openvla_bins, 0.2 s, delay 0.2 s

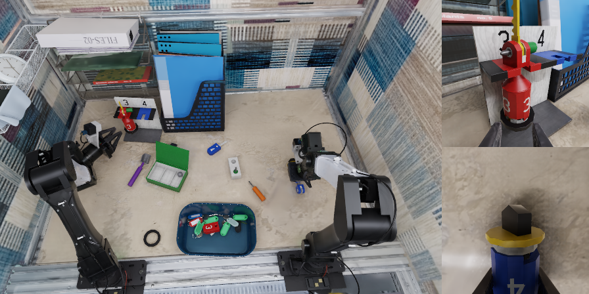R 280 101 973, -2 25 97, 99 -9 5, 40. L -401 -56 1002, 57 -68 46, 82 48 -32, 32. Camera 889, 0 -56 -83

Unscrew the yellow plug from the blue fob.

115 119 111 139 115 124 0 147 141 108 106 129 130 89
